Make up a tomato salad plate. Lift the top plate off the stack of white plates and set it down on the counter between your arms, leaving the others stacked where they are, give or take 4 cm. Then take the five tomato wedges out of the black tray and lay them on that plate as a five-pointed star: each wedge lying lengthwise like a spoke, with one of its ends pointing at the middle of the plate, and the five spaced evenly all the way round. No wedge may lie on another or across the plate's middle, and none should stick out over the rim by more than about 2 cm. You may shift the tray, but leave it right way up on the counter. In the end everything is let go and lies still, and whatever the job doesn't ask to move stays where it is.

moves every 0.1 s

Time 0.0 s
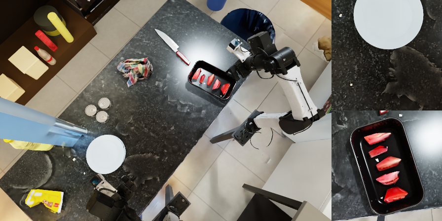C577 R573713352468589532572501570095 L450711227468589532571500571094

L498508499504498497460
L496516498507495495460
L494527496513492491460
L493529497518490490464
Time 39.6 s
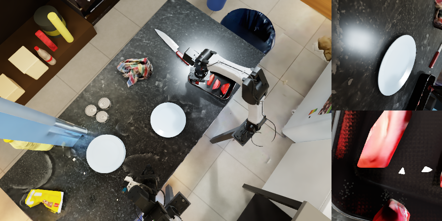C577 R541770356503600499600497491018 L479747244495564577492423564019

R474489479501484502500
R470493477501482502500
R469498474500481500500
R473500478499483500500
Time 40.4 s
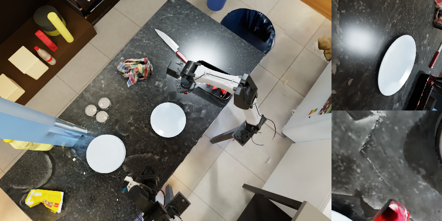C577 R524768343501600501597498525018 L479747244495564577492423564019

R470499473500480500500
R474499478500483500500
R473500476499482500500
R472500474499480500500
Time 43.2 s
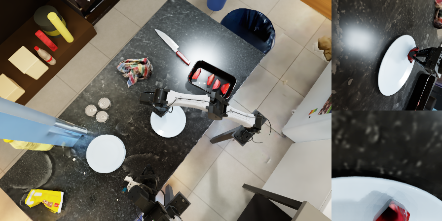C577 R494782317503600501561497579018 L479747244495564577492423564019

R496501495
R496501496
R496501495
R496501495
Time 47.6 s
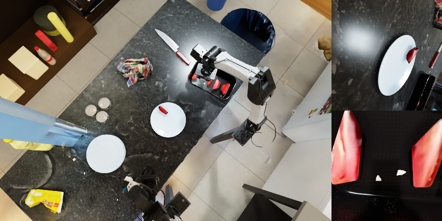C577 R551769360502600498594498465032 L479747244495564577492423564019

R521495514502514500500
R516495511502511500500
R513495508502509500500
R512495507501508500500
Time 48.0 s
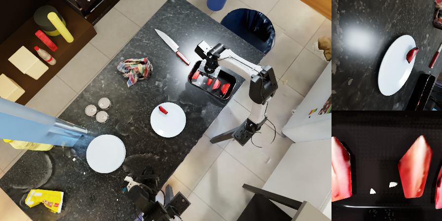C577 R554769363501600498590498457032 L479747244495564577492423564019

R513495507501508500500
R513495508501508500500
R513495507501508500500
R512495507501508500500
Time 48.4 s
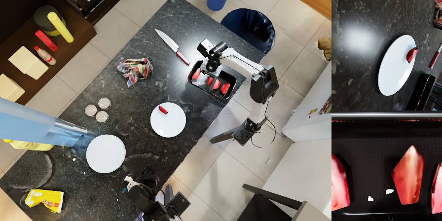C577 R557769365501600498588498452032 L479747244495564577492423564019

R510495505501506500500
R508495503501505500500
R506495501501503499500
R505495501501503499500
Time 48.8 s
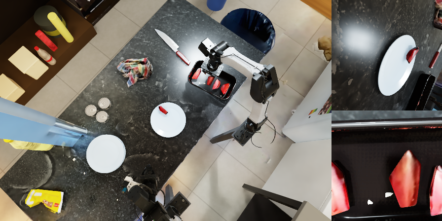C577 R558769366501600498586498450032 L479747244495564577492423564019

R505495501501503500500
R505495501501503500500
R505495501
R504496500
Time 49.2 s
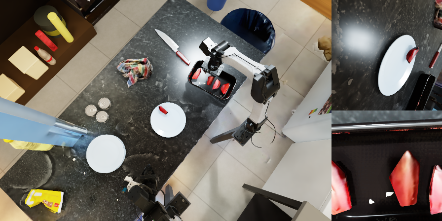C577 R558767366500600499585500448032 L479747244495564577492423564019

R504499499
R503501498
R503501499
hold
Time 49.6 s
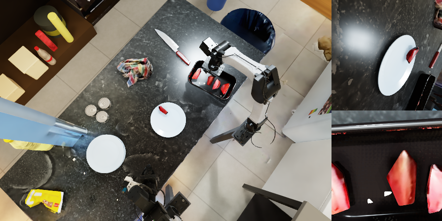C577 R559767366501600499585499447032 L479747244495564577492423564019

hold
hold
hold
hold
R506509502501495499516
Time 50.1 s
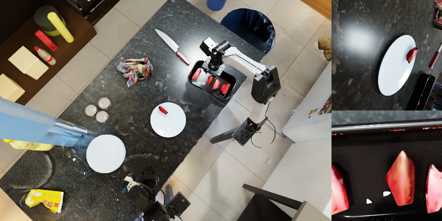C577 R559768366501600499585498447036 L479747244495564577492423564019

R512518503501491499516
R513527504501490499509
R508528507502491501500
R500519509503493502500
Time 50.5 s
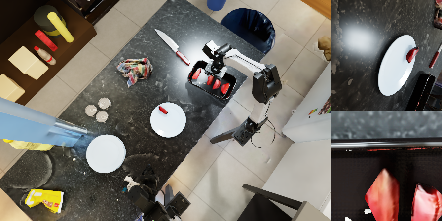C577 R565775365503600497588495452048 L479747244495564577492423564019

R495518508504494502500
R494518508503496502500
R496520505502497501500
R496517504
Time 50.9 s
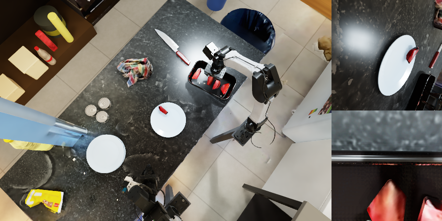C577 R564778366502600499589498455048 L479747244495564577492423564019

R496517504
R496517503
R497519502
R498521501
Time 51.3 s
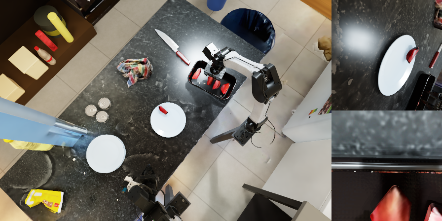C577 R564779366501600501589500455048 L479747244495564577492423564019

R498522501
R498520501
R498517502
R498514501
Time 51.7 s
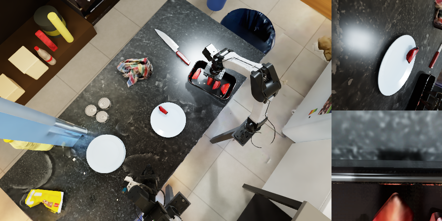C577 R564782367501600501589500455048 L479747244495564577492423564019

R498513501
R499513500
R499513500
R499511499
